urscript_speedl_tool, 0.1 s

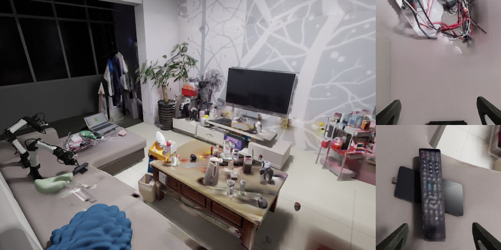R -1250 1254 1867, 31 82 48, 94 -18 -30, 81. L -1808 1043 2271, 31 87 38, 77 0 -63, 94. Camera 1367, 0 39 92, 100 0 0

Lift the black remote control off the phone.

speedl(in_tool([-0.005, 0.002, 0.002, 0.00, 0.00, -0.03]), a=5) # right
rq_move(37) # right
speedl(in_tool([0.000, 0.000, 0.000, 0.00, 0.00, 0.00]), a=5) # left
rq_move(0) # left
